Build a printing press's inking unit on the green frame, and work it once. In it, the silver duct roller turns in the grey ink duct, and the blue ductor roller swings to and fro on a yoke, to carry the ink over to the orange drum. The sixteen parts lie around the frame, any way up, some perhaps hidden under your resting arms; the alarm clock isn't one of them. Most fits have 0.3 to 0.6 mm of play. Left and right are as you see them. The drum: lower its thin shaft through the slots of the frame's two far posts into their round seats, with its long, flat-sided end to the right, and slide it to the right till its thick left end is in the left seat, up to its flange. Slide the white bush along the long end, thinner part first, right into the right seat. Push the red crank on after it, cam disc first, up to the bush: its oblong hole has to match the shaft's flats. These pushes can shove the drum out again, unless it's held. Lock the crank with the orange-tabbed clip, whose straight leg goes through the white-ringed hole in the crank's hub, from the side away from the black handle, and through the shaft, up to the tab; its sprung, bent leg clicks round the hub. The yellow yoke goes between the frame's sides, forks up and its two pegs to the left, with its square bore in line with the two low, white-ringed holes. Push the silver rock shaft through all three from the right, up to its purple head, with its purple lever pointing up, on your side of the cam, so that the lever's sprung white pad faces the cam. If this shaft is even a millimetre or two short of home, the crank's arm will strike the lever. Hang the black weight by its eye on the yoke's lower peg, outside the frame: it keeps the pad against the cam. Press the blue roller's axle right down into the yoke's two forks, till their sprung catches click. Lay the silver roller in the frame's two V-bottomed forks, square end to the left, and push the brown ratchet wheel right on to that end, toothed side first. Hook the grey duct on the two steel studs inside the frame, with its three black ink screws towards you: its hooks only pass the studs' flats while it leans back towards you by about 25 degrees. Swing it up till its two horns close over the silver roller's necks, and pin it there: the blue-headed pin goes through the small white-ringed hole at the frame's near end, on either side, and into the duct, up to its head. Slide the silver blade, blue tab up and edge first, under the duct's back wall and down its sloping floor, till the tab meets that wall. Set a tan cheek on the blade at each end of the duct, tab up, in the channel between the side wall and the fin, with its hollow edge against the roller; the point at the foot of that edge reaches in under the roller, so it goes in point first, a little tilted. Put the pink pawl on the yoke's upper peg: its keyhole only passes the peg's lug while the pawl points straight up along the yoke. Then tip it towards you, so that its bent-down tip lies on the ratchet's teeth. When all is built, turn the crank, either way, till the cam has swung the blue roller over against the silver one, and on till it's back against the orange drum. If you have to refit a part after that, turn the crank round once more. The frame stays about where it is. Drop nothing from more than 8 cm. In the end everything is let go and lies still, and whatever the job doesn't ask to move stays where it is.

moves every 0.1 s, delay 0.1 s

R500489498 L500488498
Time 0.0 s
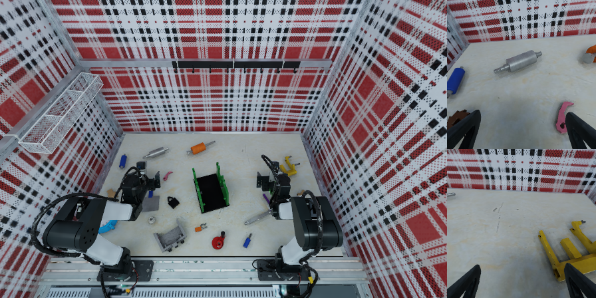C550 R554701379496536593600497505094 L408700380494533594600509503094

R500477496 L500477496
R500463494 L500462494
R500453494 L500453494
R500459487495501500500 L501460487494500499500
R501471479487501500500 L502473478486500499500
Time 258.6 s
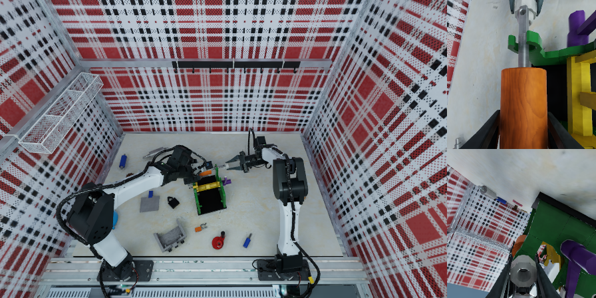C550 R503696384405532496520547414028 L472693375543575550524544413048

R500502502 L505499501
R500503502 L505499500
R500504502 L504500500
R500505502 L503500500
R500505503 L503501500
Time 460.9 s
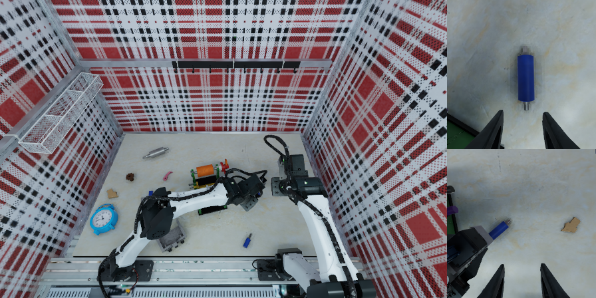C550 R555674344501587549600499500039 L527701346532586539563512423043

R492516504493511503500 L470448486499500497500
R494513503495510503500 L477459490499500497500
R495512503495512503500 L474461491498499497500
R494514504495514503500 L470462491498498497500
R492518505493515503500 L463459489498498497500
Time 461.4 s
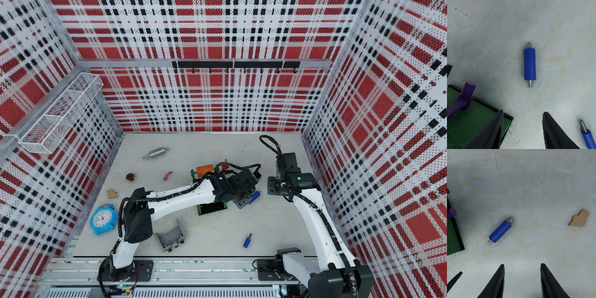C550 R551679345502591542599503490039 L519689342533586538562510423043

R494514504494513502500 L470462492499498496500
R495513505495513502500 L468461495499497495500
R494512506495514502500 L464464495498496496500
R492515507494515503500 L457467494497495497500
R494510506496513502500 L465471495498496497500
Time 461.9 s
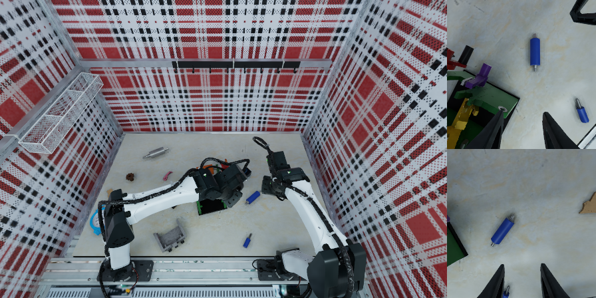C550 R548686345504595531597504475039 L507678340534586538565508424043

R494508507497513502515 L464471494499495497500
R493507508497514502515 L461474494498495497500
R491511510496515502508 L453475493497494498500
R493509509497512502500 L461477495498494497500
R493508508497513502500 L461478495499493497500
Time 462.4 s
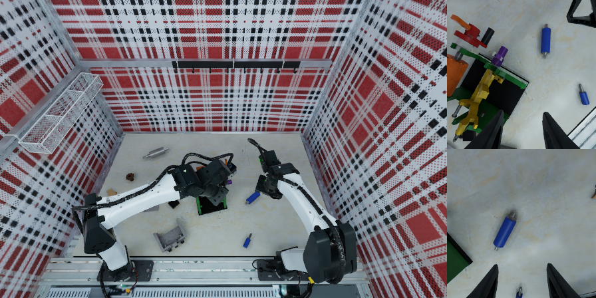C550 R545692347505597522592505461053 L494670339532587538570505429043

R492508509497514502500 L458482494498493497500
R489511510496515503500 L451484494497492498500
R491509507496512502500 L460484496498493497500
R491510506496512502500 L461485495498492497500
R489509507496513503500 L459489494498491497500
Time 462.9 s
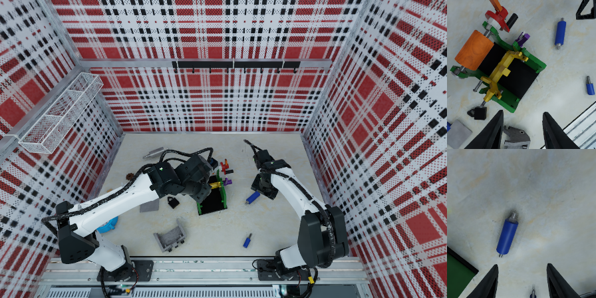C550 R542697348506599516585504448053 L480666338531587539576503435043

R487513508494514504500 L450493494497489498500
R489511506495511504500 L460491494498491497500
R488511505495511504500 L461491494499491497500
R487511505495512504500 L460495495499490497500
R485513506493514504500 L451499495498488498500
